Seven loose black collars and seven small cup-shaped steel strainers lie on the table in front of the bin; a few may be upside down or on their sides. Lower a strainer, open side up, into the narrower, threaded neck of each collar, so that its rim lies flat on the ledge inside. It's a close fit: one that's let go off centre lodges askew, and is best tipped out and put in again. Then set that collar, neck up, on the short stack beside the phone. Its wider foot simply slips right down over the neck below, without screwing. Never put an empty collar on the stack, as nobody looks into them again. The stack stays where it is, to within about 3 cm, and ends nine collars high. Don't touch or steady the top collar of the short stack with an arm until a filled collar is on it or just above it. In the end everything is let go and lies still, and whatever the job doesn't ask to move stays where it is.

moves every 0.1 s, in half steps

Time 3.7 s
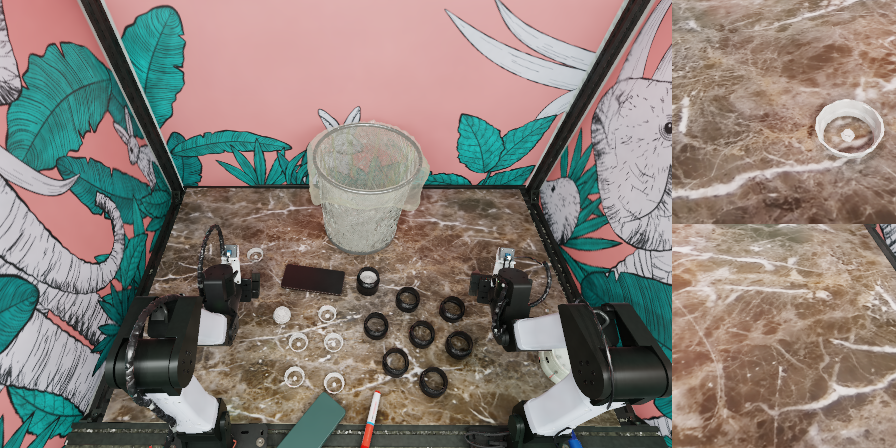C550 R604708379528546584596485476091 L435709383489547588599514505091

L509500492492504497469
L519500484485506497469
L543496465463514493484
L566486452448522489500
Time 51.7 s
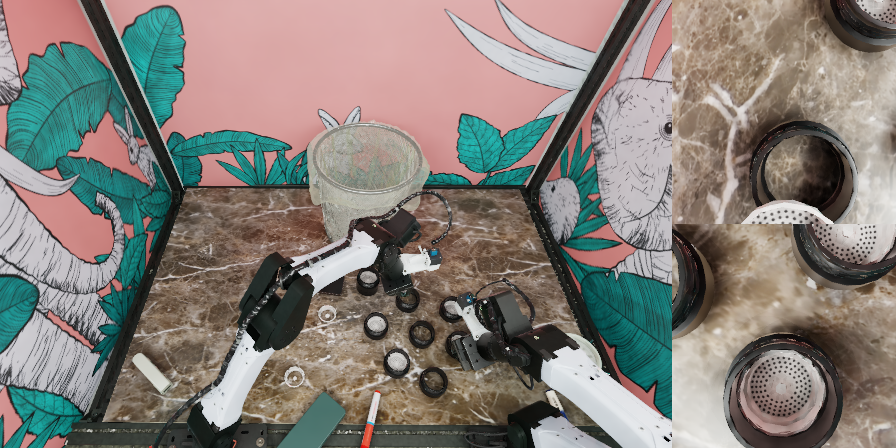C550 R575710332488592537594499534071 L543706368540591508517501401043

R492488511508498506500 L510492493498506499490
R494492508506500505500 L509494492498506499490
R496496505 L509496494
L505498496
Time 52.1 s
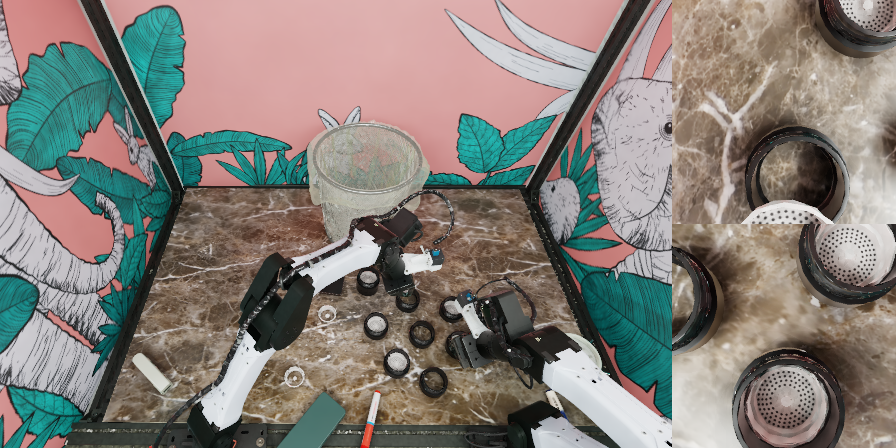C550 R574709333485590541594500534071 L544705367541591507515500401043

hold
hold
hold
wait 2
R502508504 L507508500
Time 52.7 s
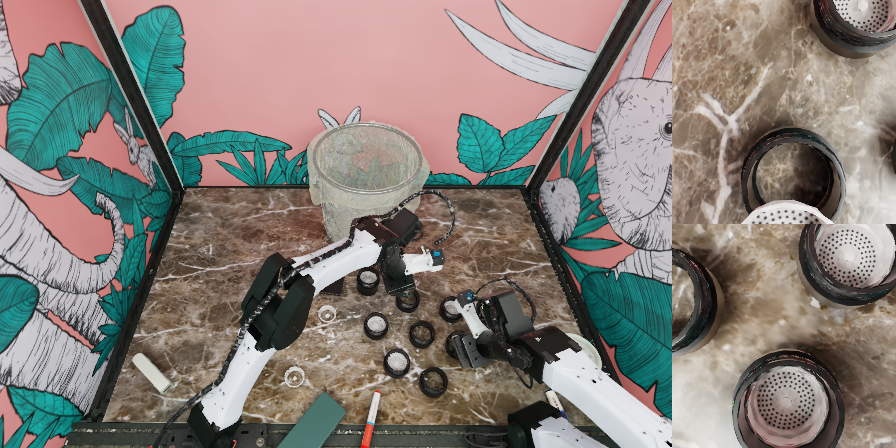C550 R574709333485590541594500534071 L544705367541591506514500401043

R504516508 L514518498
R500524513 L520528497
R497526515 L525532496
R493528517 L522528501
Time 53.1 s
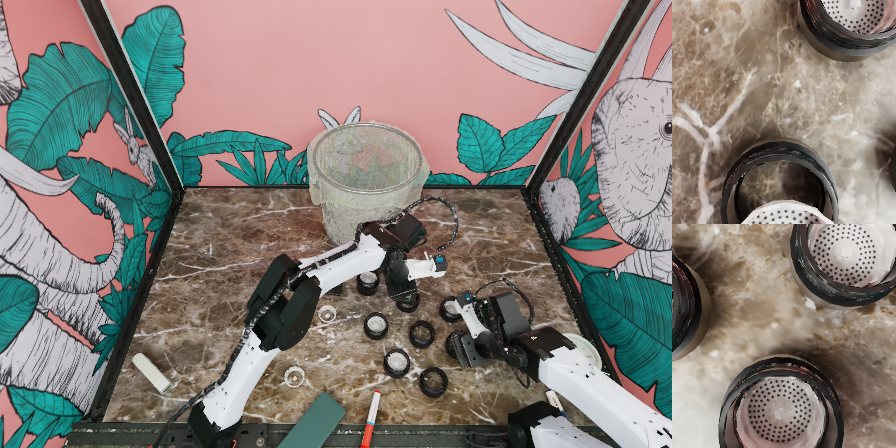C550 R574712334486590540594500533071 L546709366540591504513499401043

R493526520 L515524506502496497490
R492520521 L508516509502494497490
R492518521 L504512508501494498490
R494510515 L501510506
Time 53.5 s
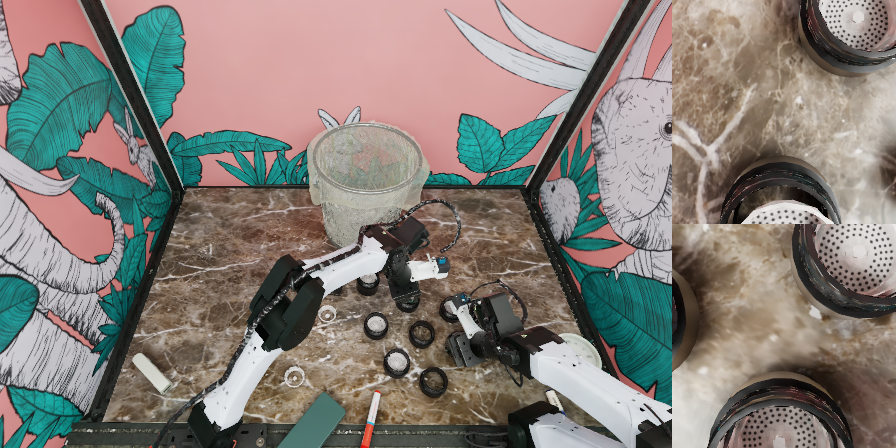C550 R574717336486591539594500533071 L548711366542591505512500401043

R494504511 L499512504
R497498508 L499510504
R496500505 L499508504
R499500502 L498506503
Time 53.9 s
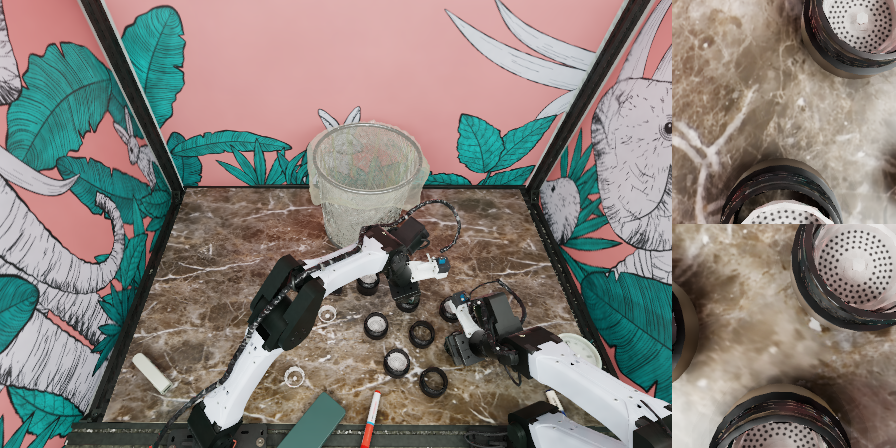C550 R573717337486590541594500533071 L548711366542591505513500401043

L496508502
R500502500498498499460 L496508499
R500502500498498499460 L494504501
R500500500498498499460
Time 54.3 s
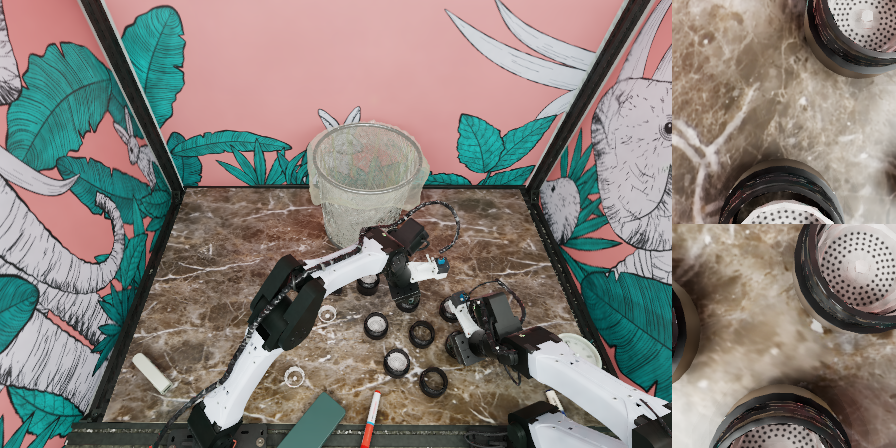C550 R573717337485590541594500534052 L548712366542591505514499401043

R500500500498500499460
R500500500498500499460
R500486500
R500472500
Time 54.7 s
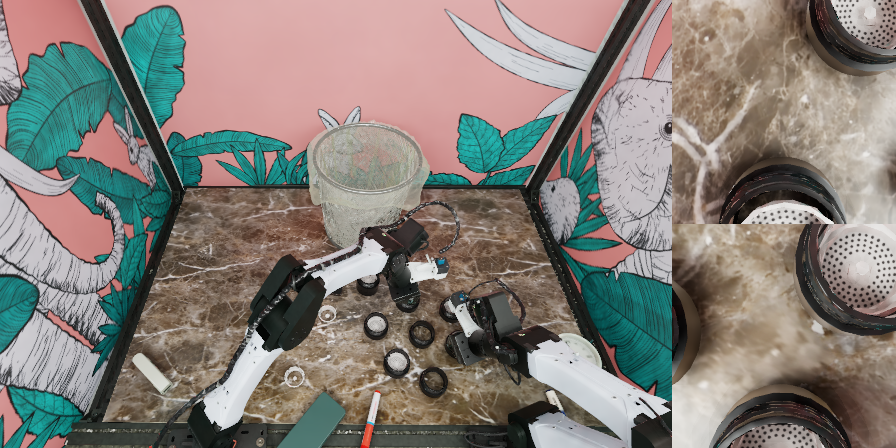C550 R573717337485591540594500534052 L548712366541591506515500401043

R506434499500502500490
R508396503503504500490
R524380508506512502490
R540392503504520501490
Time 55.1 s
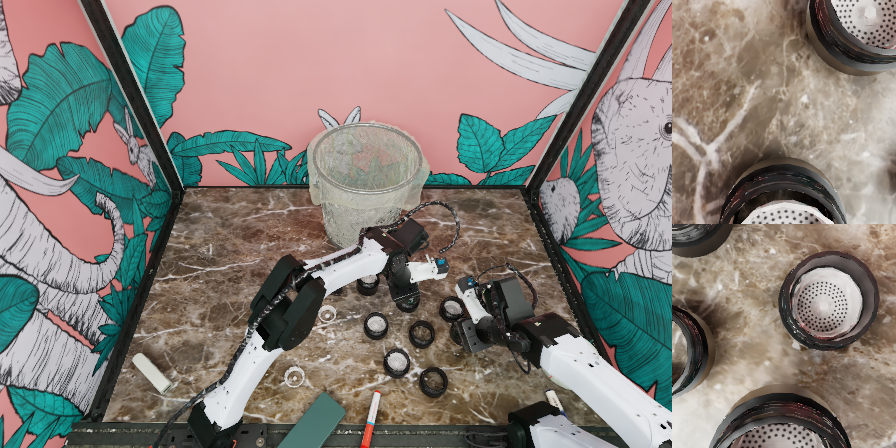C550 R575702341486588545595500531052 L548712366541591506515500401043

R543434489498520499490
R532458484496514499490
R516478485496508499490
R509482492
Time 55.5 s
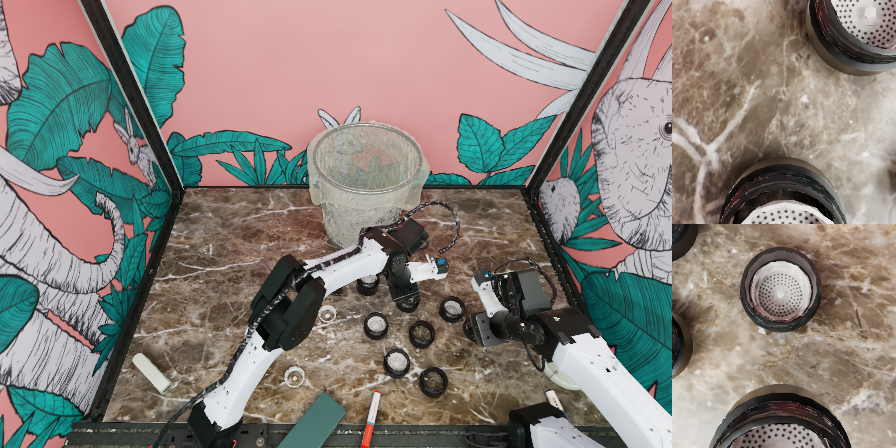C550 R580697339490590543597500524052 L548712366541591506515500401043

R502482497
R502480501
R502478504506502502490
R501478506506502502490
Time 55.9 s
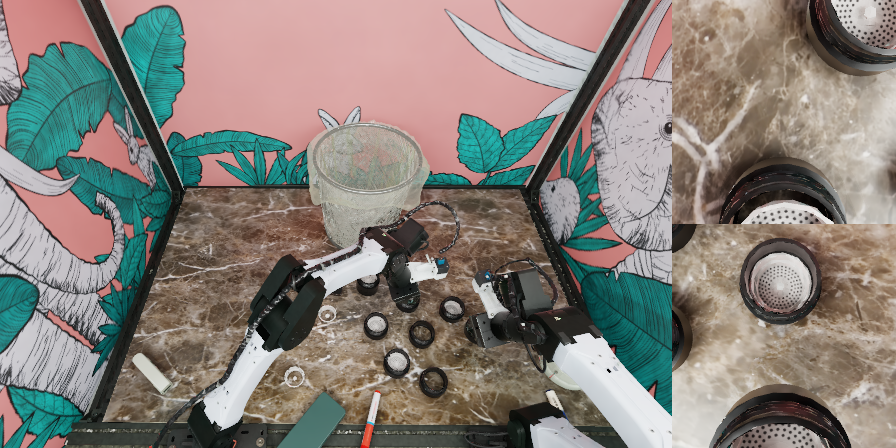C550 R580696338490590543597500523052 L548712366541591506515500401043

R501482506506500502490
R499490502
hold
hold
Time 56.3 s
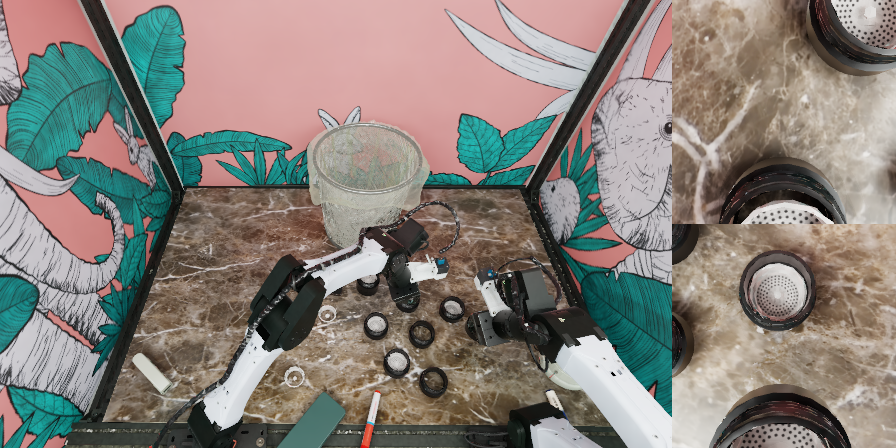C550 R580695339490589545597500523053 L548712366541591506515500401043

hold
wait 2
L501498498501500498514
L501498498500500500514
L502498501501500498513
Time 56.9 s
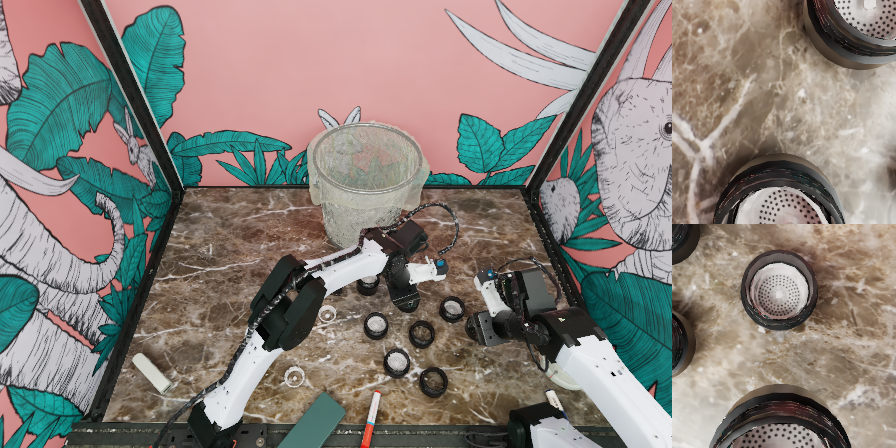C550 R580695339489589545597500523053 L547713366540591505515499401055

L505492504
L505492504
L505492504
L500478503
L496464502
L467452481501484498515
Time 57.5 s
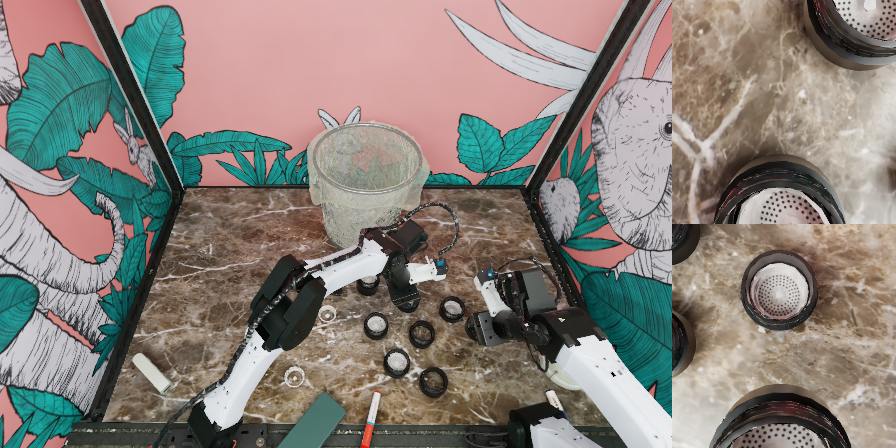C550 R580695339489589545597500523053 L547713365540591505515499401059

L439440458501470498515
L406446433500448497508
L397456427505432494500
L408476432505428494500
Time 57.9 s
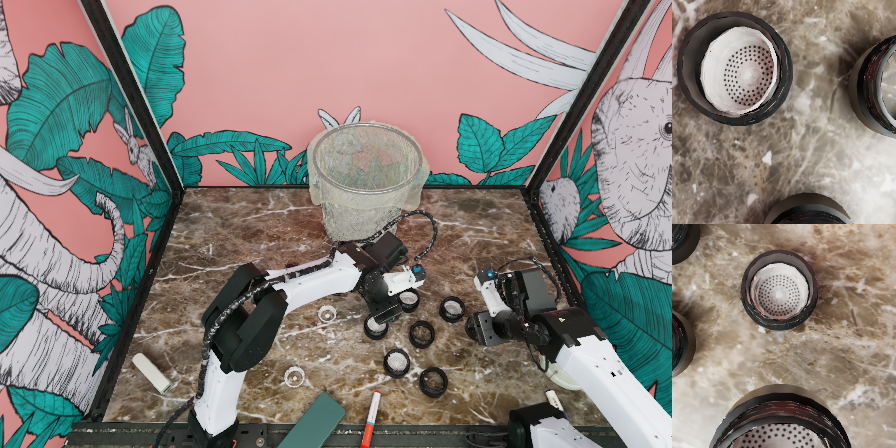C550 R580695339489589545597500523053 L529706352536592513537499407070

L423490443505430494500
L461506479505446494500
L484520501504462495500
L502520514504476495500
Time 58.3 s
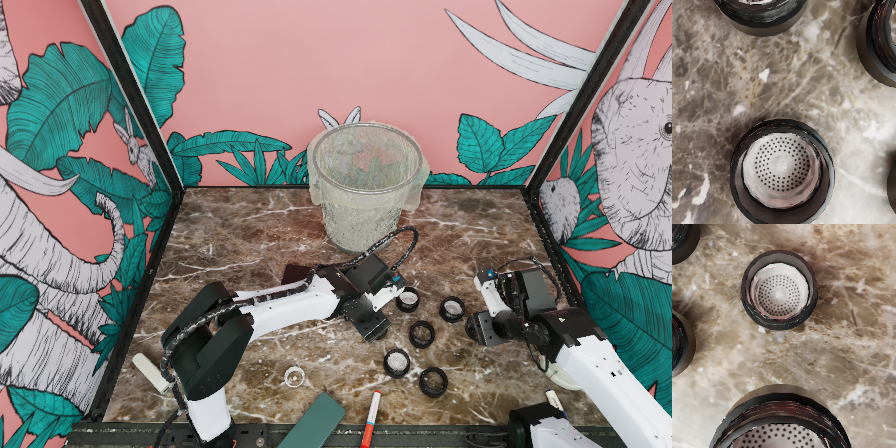C550 R580695339489589545597500523053 L522706346534591522557499418070

L504516511504486498500
L502514507502492501500
L502512504
L502512501
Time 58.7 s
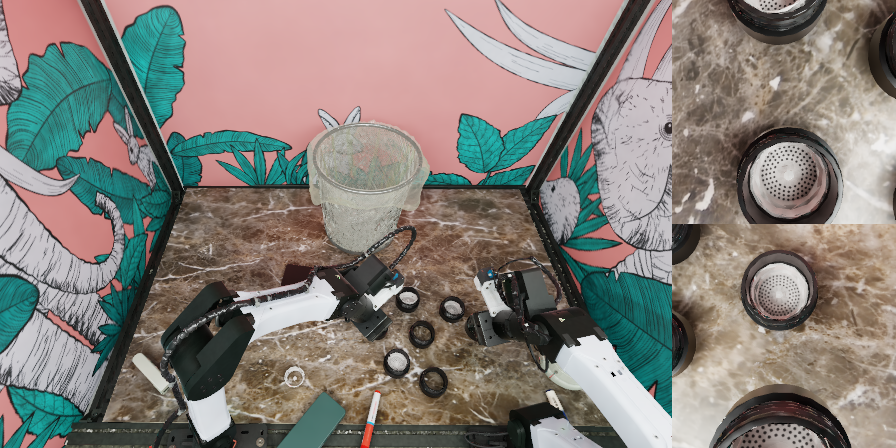C550 R580695339489589545597500523053 L522706347535591525560499420070

L502512501
L502512501
L502512501
L500512500
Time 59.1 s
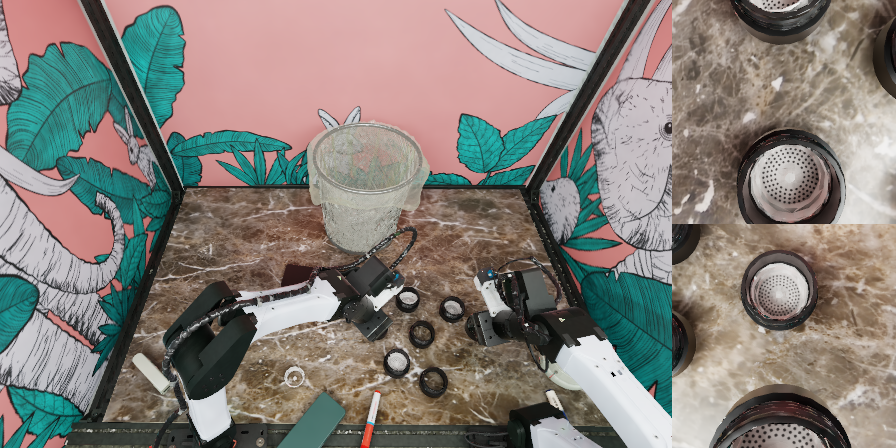C550 R580695339489589545597500523053 L522707347533591525561500421070

L500506500
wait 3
L503508502
L508514503
L511524506
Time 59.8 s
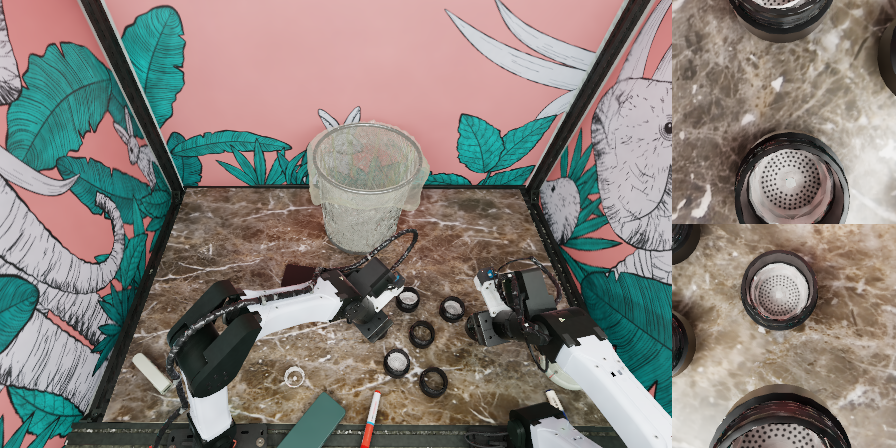C550 R580695339489589545597500523053 L523709347533591525561500421070

L512528507
L514530508
L514528508
L512526507
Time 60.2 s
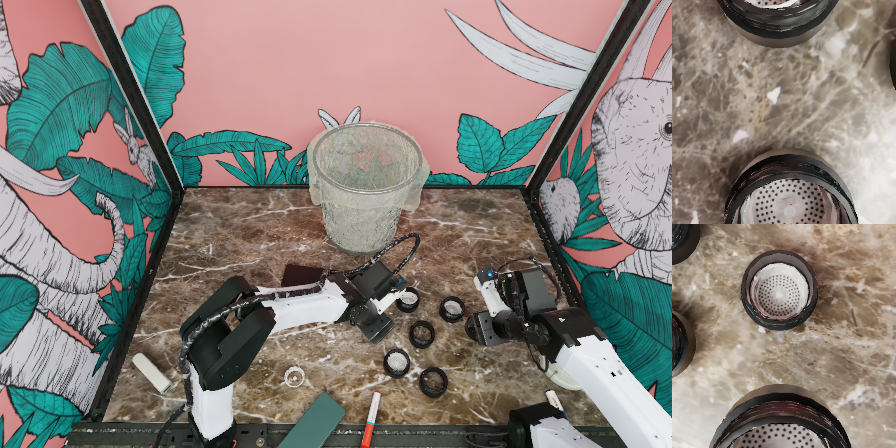C550 R580695339489589545597500523053 L525713348532591525561500421070

L512524504
L508514503
L504508501
L500504500
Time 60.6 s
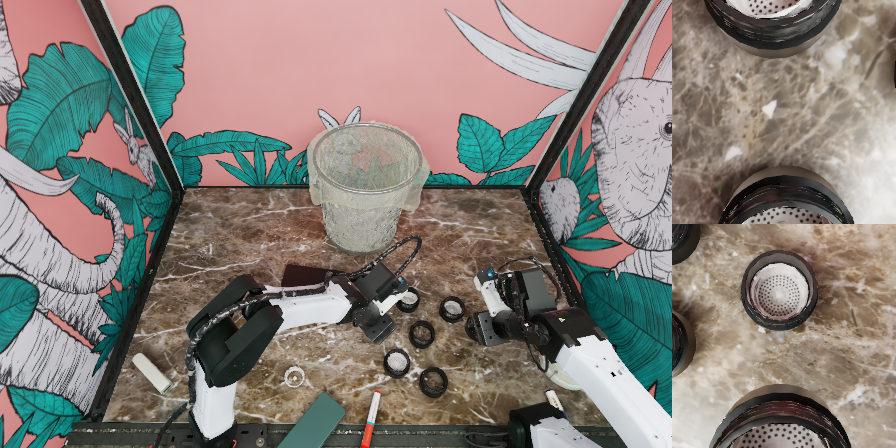C550 R580695339489589545597500523053 L526716349533591525561500421070

hold
L498504499
L497504498
L497504498500500500460
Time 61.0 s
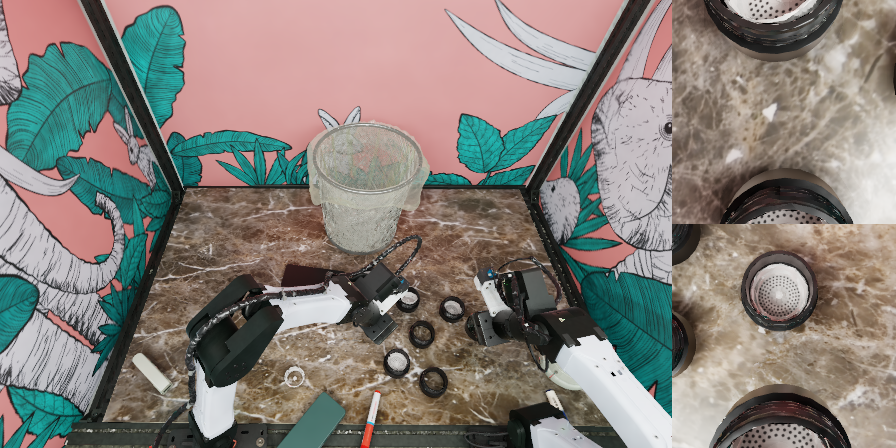C550 R580695339489589545597500523053 L526716349533591525561500421061

L497504498500500500460
L497504498500500500460
L497504498500500500460
L497504498499500502460
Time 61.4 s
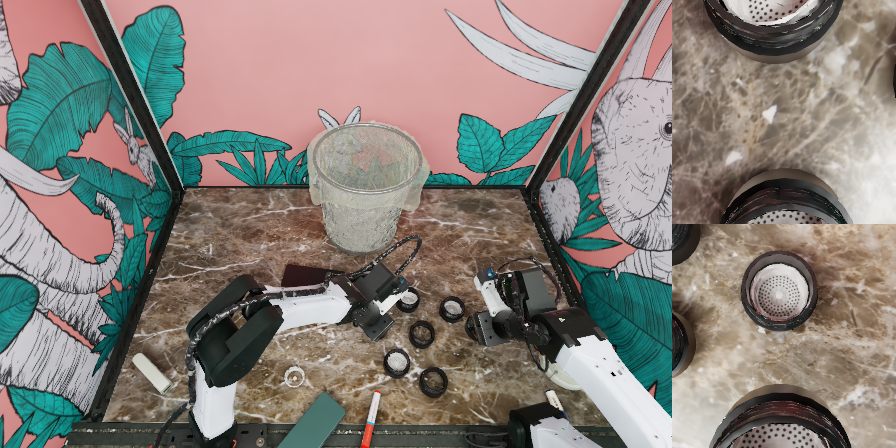C550 R580695339489589545597500523053 L527716349534590526561500421052

L495488496
L495472496
L491432506501498498490
L485390517502494497490
L470366560511482486490
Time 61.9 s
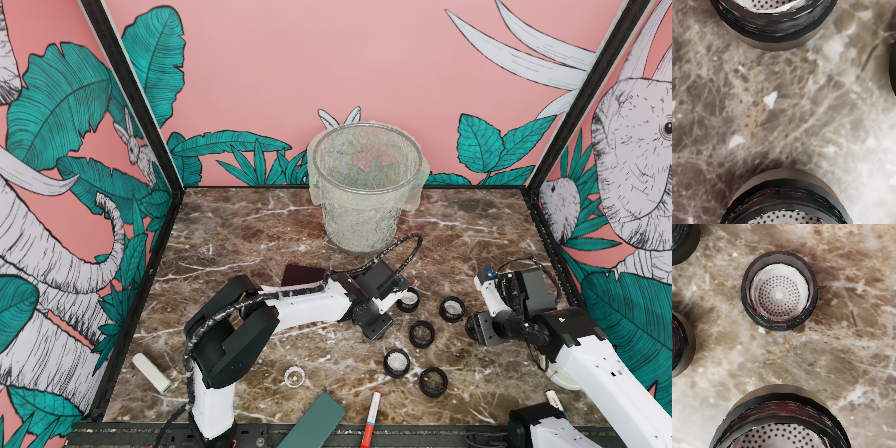C550 R580695339489589545597500523053 L526711349532591525562500421052

L461352600522470474490
L449386619523466475490
L455418618521468478490
L482448591517482483490
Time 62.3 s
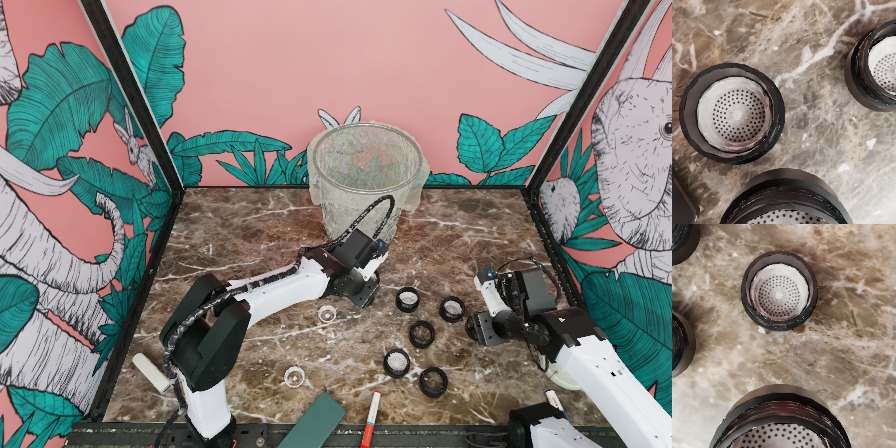C550 R580695339489589545597500523053 L517700365534586537574500433052

L502462568515490486490
L513470547513496490490
L513474532509500492490
L510470527509500492490
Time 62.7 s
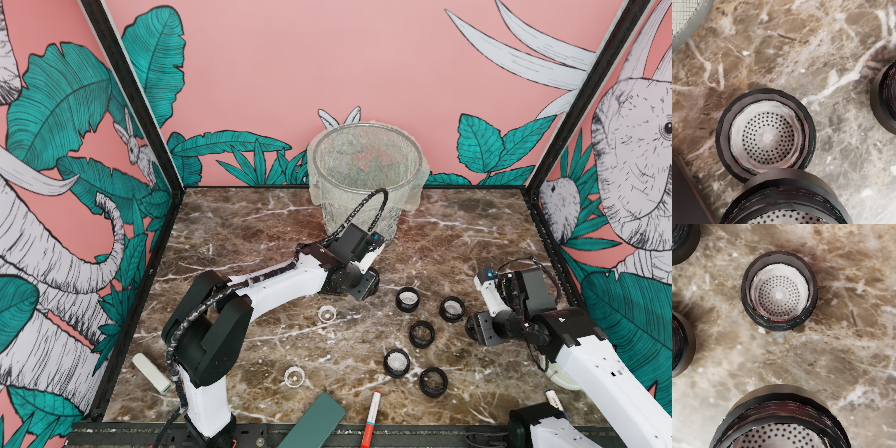C550 R580695339489589545597500523053 L517700369535585540576500435052

L510466527509500492490
L511466526509500492490
L509466524509500492490
L509472519508500493490
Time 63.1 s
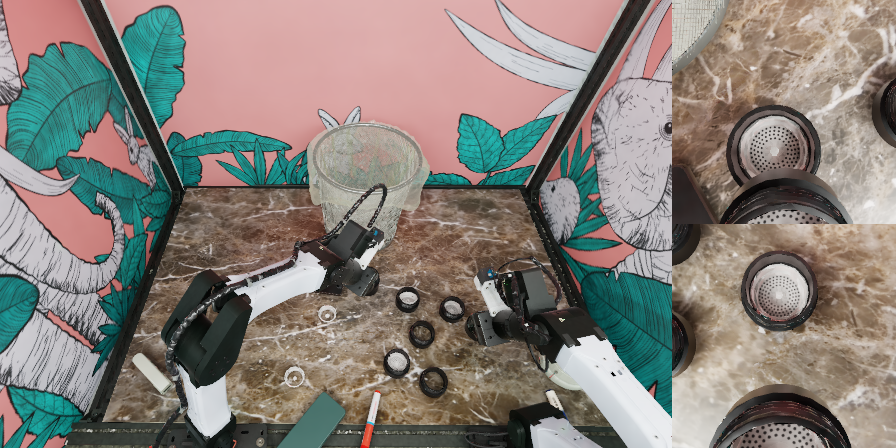C550 R580695339489589545597500523053 L517697371536583542576500435052

L506482512505502496490
L505490504
L503494502
hold
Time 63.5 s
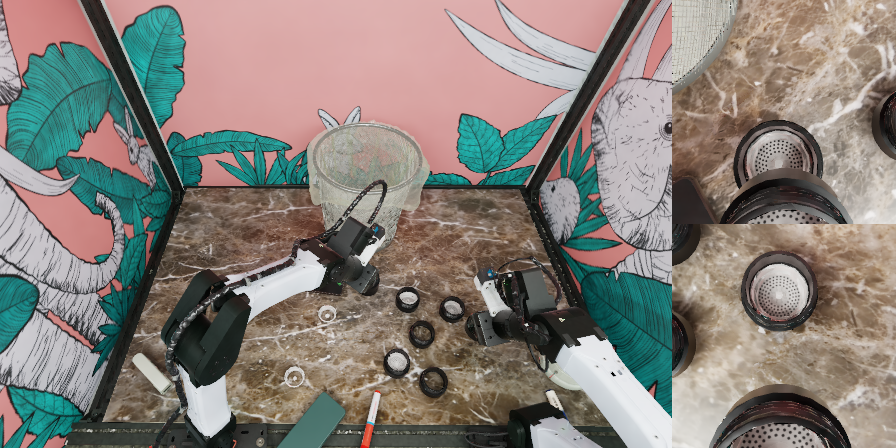C550 R580695339489589545597500523053 L518696372537582544576500435052

hold
hold
L508506513502500497490
L515512526508498493490
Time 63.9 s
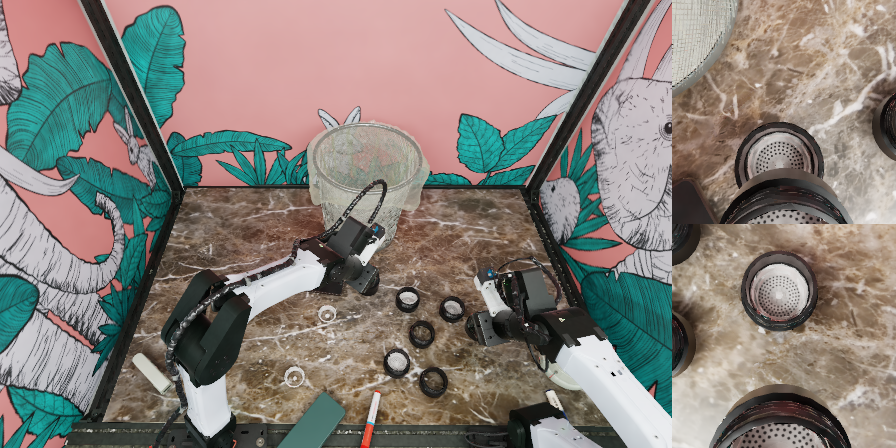C550 R580695339489589545597500523053 L518696373538581544576500435052

L521516535509498492490
L523520539509500492490
L517514527508500493490
L511504518506500495490
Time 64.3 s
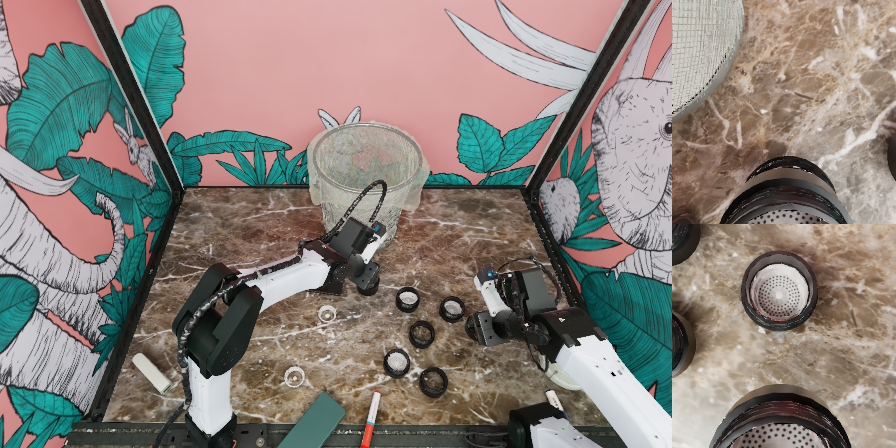C550 R580695339489589545597500523053 L520699378540579547576500435052

L508496509505500496490
L505498504
hold
hold
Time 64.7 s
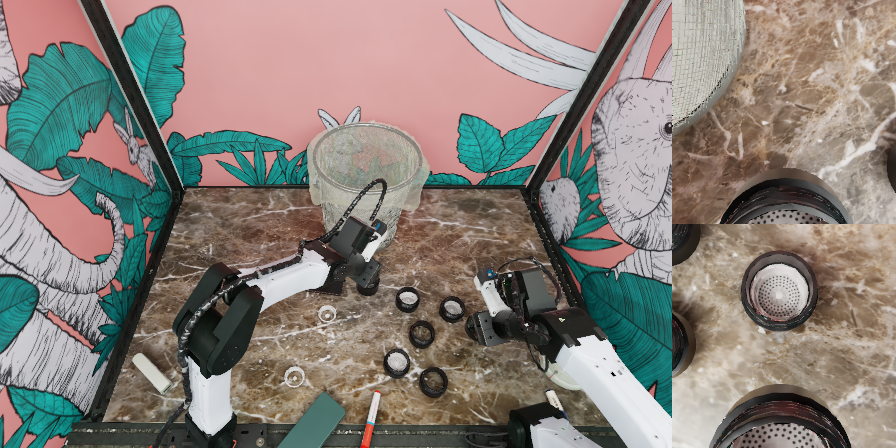C550 R580695339489589545597500523053 L521698379541577548576500435052

hold
L501504498
L500504497
L501504496
L501504496
L500504497
L500504497
L499504494
L499504492
L498516493496500502490
L498528493495500504490
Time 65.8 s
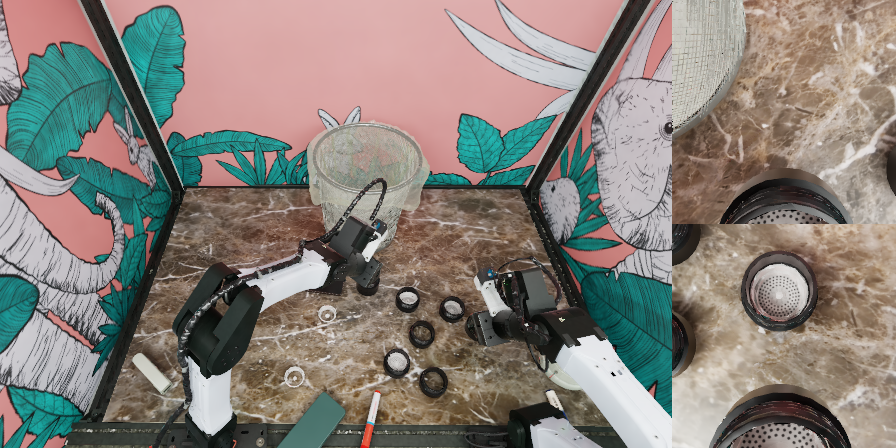C550 R580695339489589545597500523053 L522698379541577549576500435052

L498528493495500504490
L496524492495500504490
L496516492
L496514492
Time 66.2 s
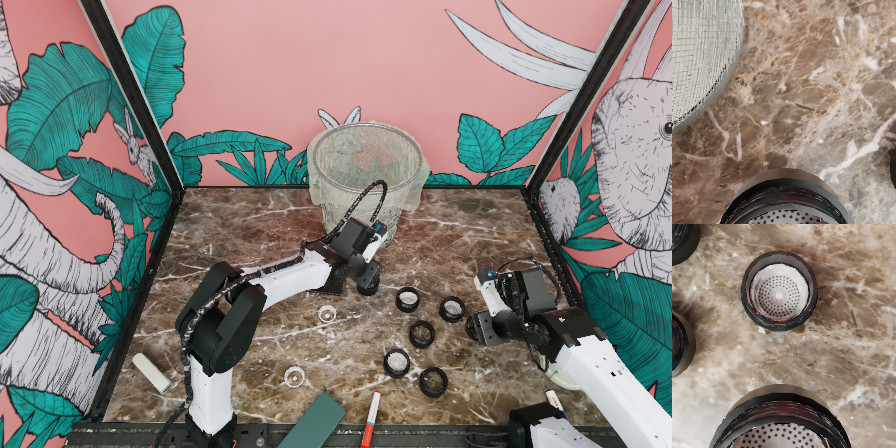C550 R580695339489589545597500523053 L522700379541578548576500435052

L500516497
L503518500
L503522502
L503526502
L503530500
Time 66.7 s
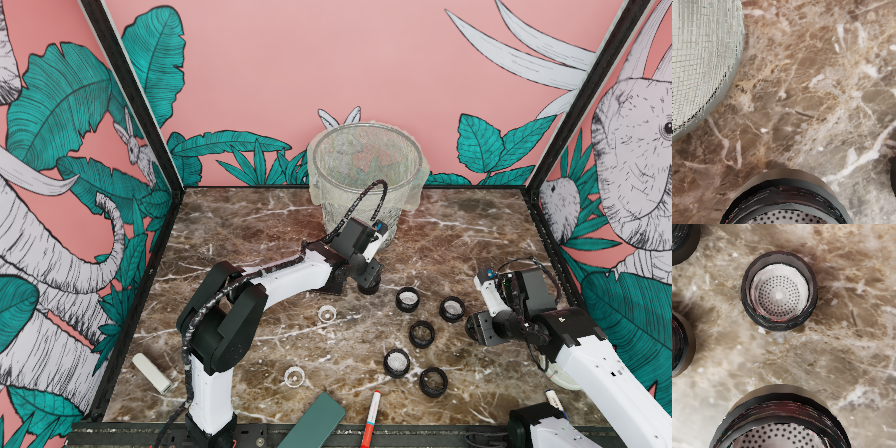C550 R580695339489589545597500523053 L523700380542576549576500435052

L500534497495500504490
L495536494494500505490
L493540490491500506490
L491540488490500507490
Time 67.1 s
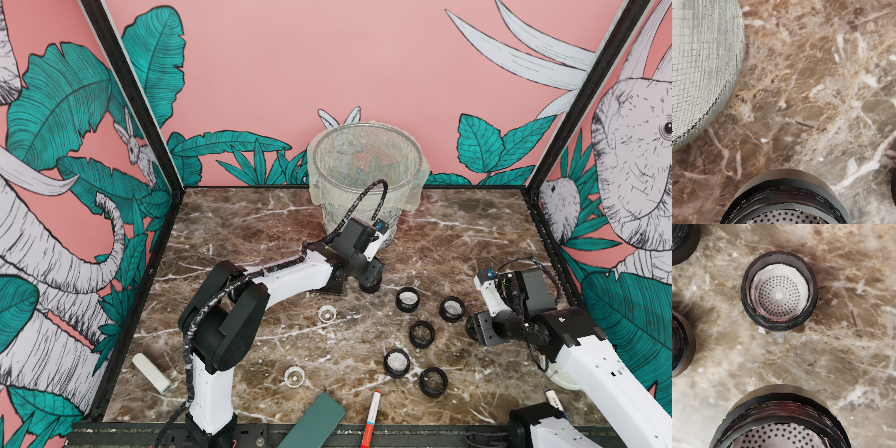C550 R580695339489589545597500523053 L523700381543575550576500435052

L490540487490500507490
L490540487490500507490
L490540487488500509490
L491540486488500509490
L489540484488500509490
L488538486490500507490
L488538486490500507490
L488538486490500507490
L489538484488500509490
L489538484488500509490
L489538484490500507490
L488538486490500507490
L488538486491500508490
L500500500500500500490
hold
hold
hold
hold
hold
L500500500
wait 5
L500488500501500498490
L500478500504500498490
L496474495500500500490
L491470488498500503490
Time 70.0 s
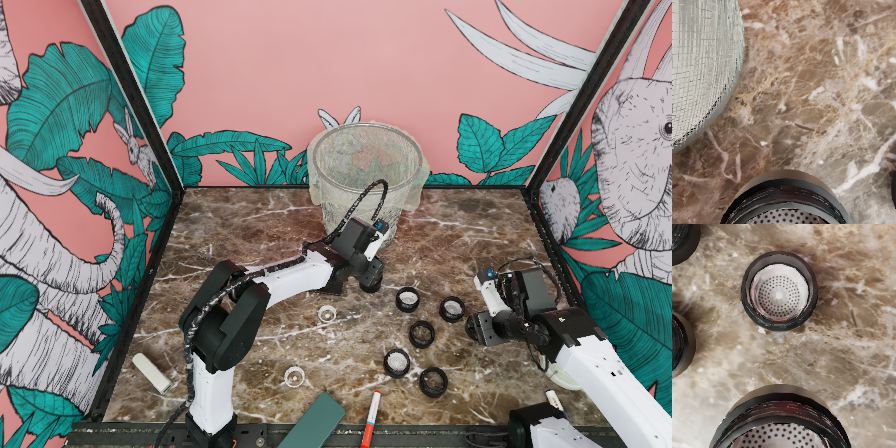C550 R580695339489589545597500523053 L524700381543575550576500435052

L484472481491500508490
L482468477487500510490
L489456484491498508490
L490456487492498507490
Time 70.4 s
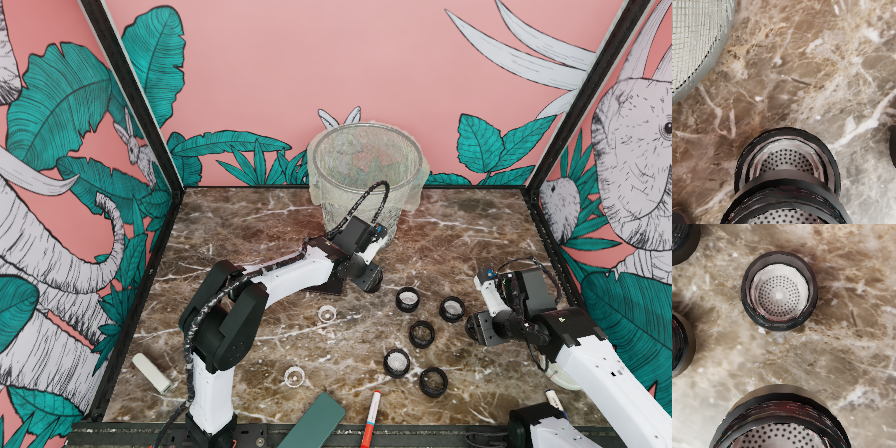C550 R580695339489589545597500523053 L520702377537583541576499435052

L495458494
L500458500
L506458505508498496490
L510454510510498493490
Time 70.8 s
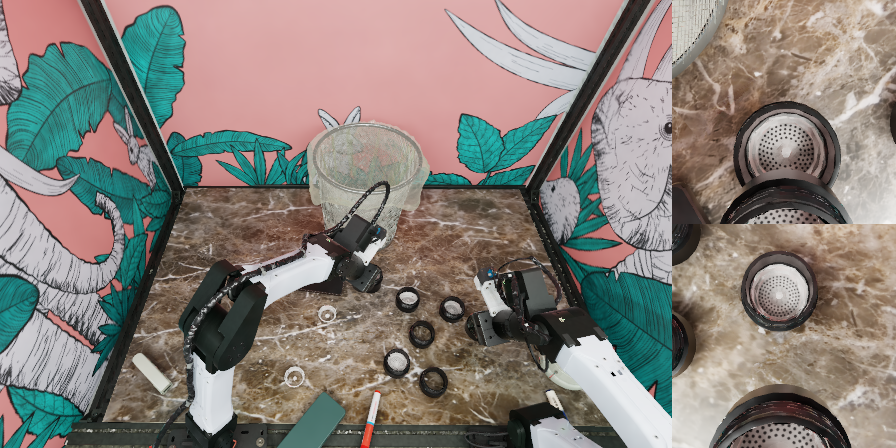C550 R580695339489589545597500523053 L519702375534586538576499435052

L512454511510498493490
L512454511510498493490
L512456511510498493490
L507462510510498493490
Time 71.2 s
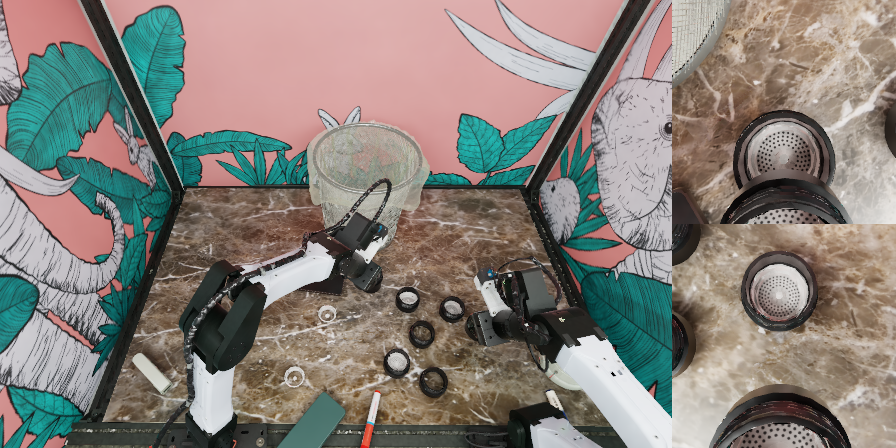C550 R580695339489589545597500523053 L520700375534585539576499435052

L504468508509498494490
L502472507506500495490
L502476507506500495490
L504484505505500496490
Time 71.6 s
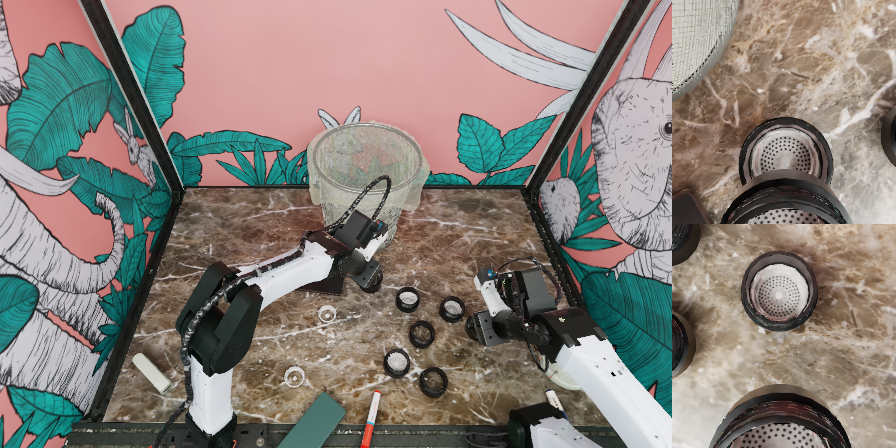C550 R580695339489589545597500523053 L520698376535584541576500435052

L502492504
L502498504
hold
hold
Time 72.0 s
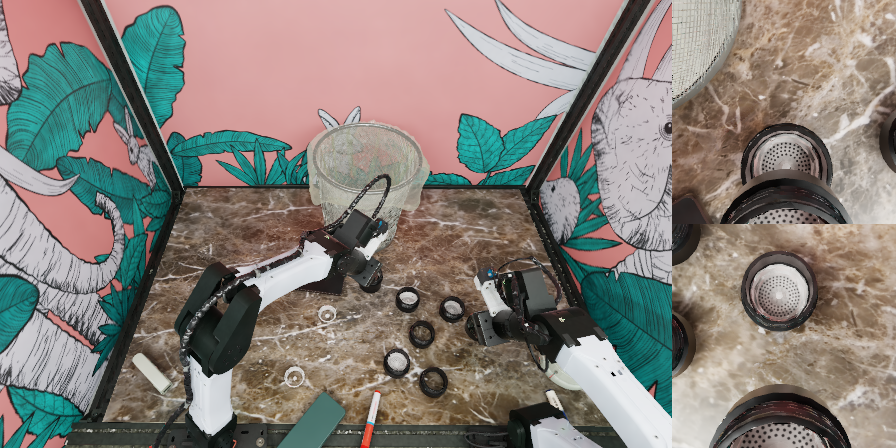C550 R580695339489589545597500523053 L520696376536583542576500435052

hold
hold
hold
L507506508501500498490
L513508517505500496490
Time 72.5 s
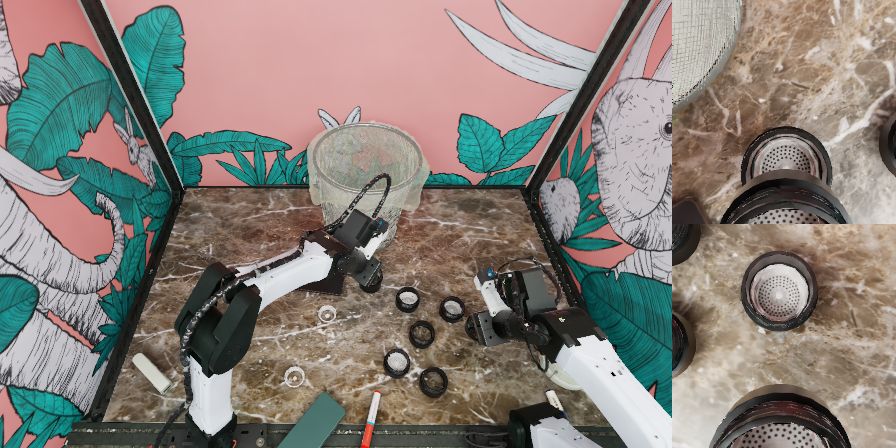C550 R580695339489589545597500523053 L520696377537583543576500435052

L519518524506500495490
L524528528506500495490
L517542520501500498490
L510552513495500504490
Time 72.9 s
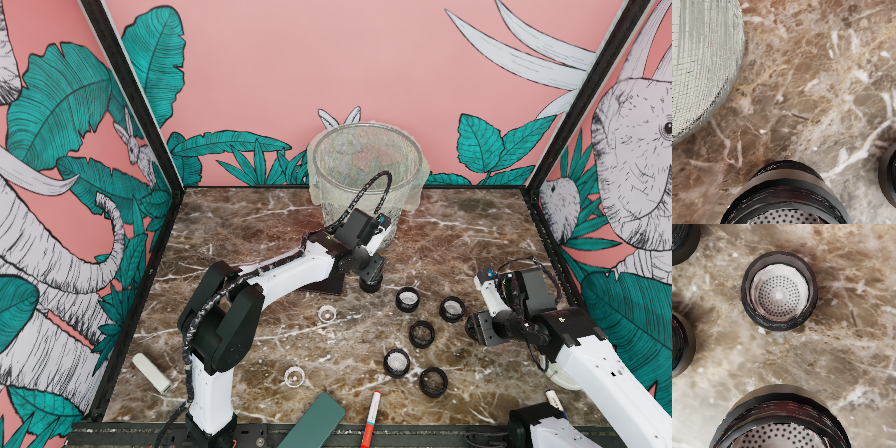C550 R580695339489589545597500523053 L523695380540579547576500435052

L504548505494500505490
L500540503494500505490
L500532503
L500532503
L500530503
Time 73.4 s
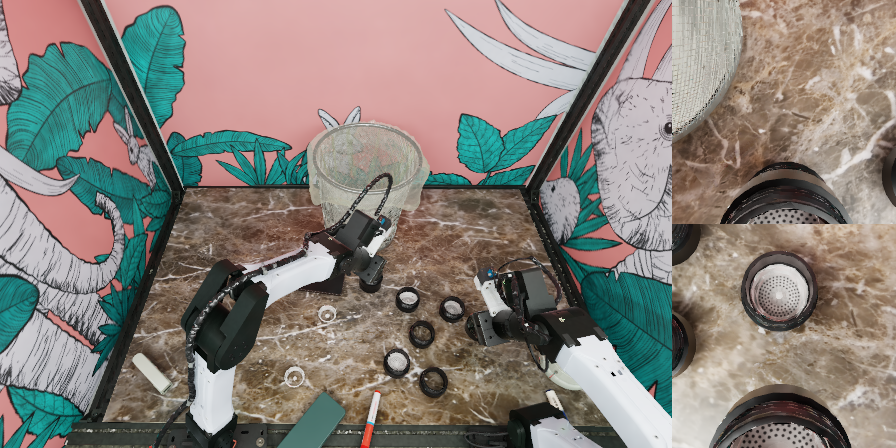C550 R580695339489589545597500523053 L523697380539579546576500435052

L500532503495500504490
L500528503
L500516500
L502504501
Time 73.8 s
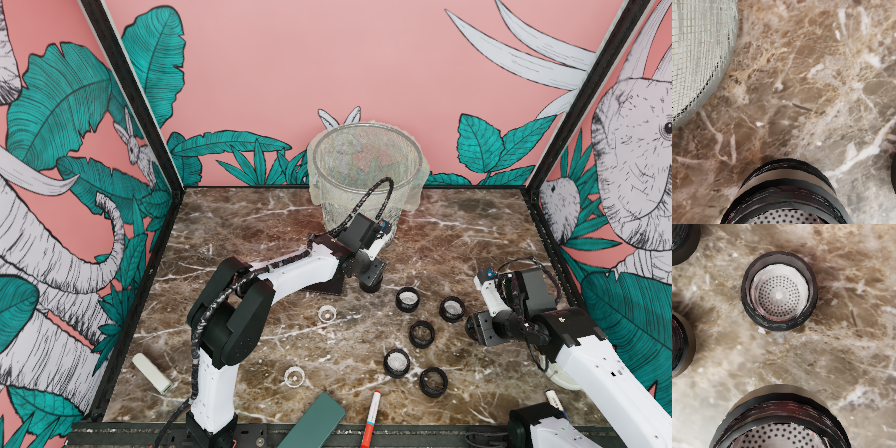C550 R580695339489589545597500523053 L523701380538581544576500435052

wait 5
L503500502501500498490
L505500506502502497490
L507504508
L508508506
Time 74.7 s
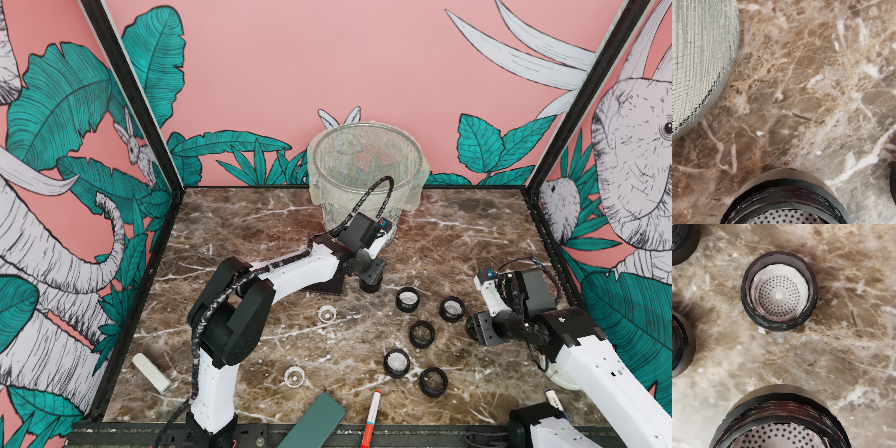C550 R580695339489589545597500523053 L524701381539580546576500435052

L506514502
L505516504
L503516502499500502490
L503516500
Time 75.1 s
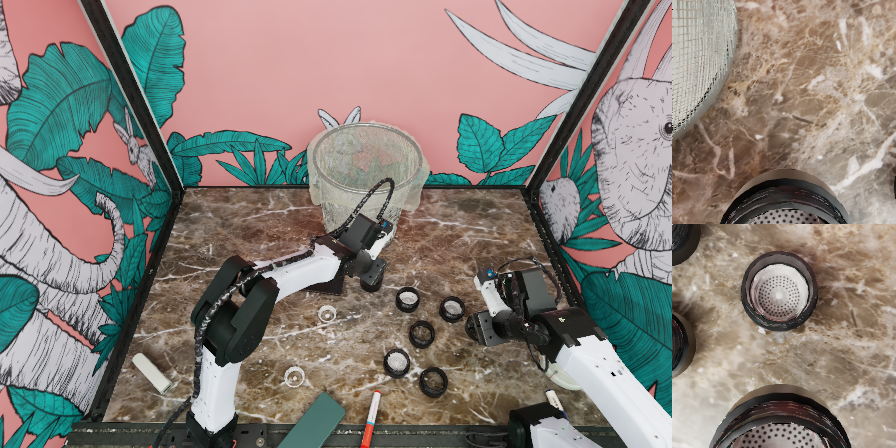C550 R580695339489589545597500523053 L525703382539580545576500435052

L495516494
L486510489
L486508489
L488510486
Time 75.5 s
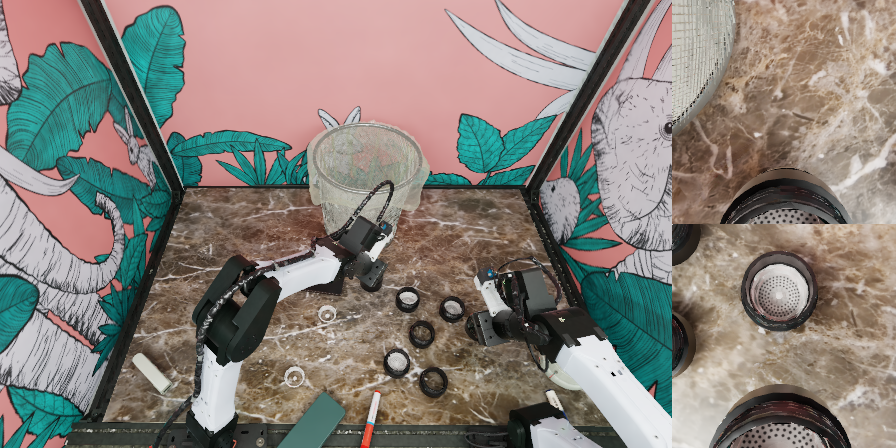C550 R580695339489589545597500523053 L525704382539580545576500435052

L490504487
L490504487
L490504487
L490504487
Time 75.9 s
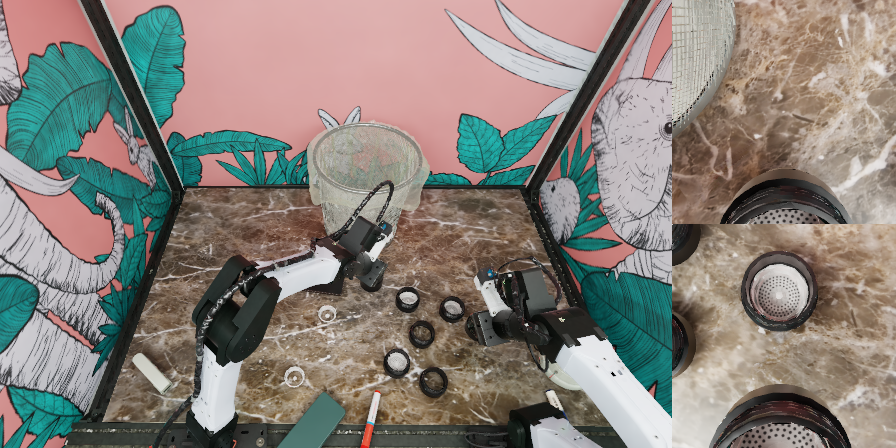C550 R580695339489589545597500523053 L525704382539580546576500435052

L490504487
L490504487
L492504491495502504490
L493504492
